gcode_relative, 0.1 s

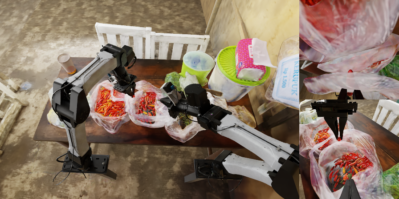R 249 -39 194, 47 73 -50, 84 -55 -1, 2. L 304 109 145, -19 -28 -94, 84 -55 -1, 10. Camera -112 6 831, 50 2 -87, 4 -100 0

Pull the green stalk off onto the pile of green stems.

T1 G91 G1 X-2.5 Y-13.6 Z-4.1 A-1.0 B0.8 C-1.9 S0.0
T2 G91 G1 X-0.6 Y10.0 Z-2.8 A1.0 B-0.9 C-1.8 S7.5
